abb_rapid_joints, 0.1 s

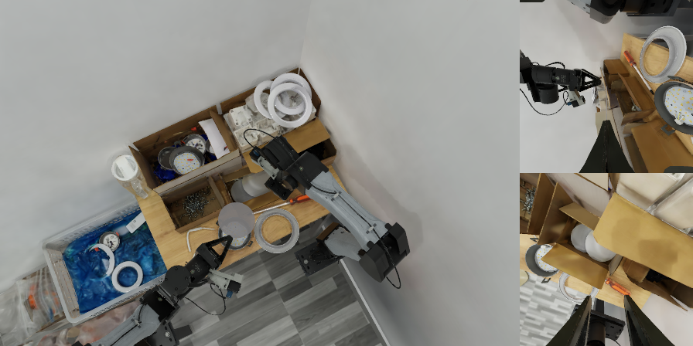R joints 16 67 62 -70 0 -10, 220 -244 165, 24 8 -97, 43 -90 4, 44. L joints -67 73 22 40 4 94, 137 -47 171, 32 -93 -20, -1 20 -98, 1. Camera -43 -59 1278, 27 -13 -96, -45 -89 -1
T_ROB_R: MoveAbsJ [16.0,67.3,61.8,-69.7,-0.5,-9.6], vmax, fine, tool0;
T_ROB_R: g_MoveTo 44.4;
T_ROB_L: MoveAbsJ [-67.4,73.4,22.2,40.0,3.6,93.9], vmax, fine, tool0;
T_ROB_L: g_MoveTo 1.4;

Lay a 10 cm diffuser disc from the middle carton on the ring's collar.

T_ROB_R: MoveAbsJ [15.9,65.9,66.6,-74.0,-11.9,-28.9], vmax, fine, tool0;
T_ROB_R: g_MoveTo 44.7;
T_ROB_L: MoveAbsJ [-67.5,73.4,22.2,40.0,3.5,93.9], vmax, fine, tool0;
T_ROB_L: g_MoveTo 0.0;
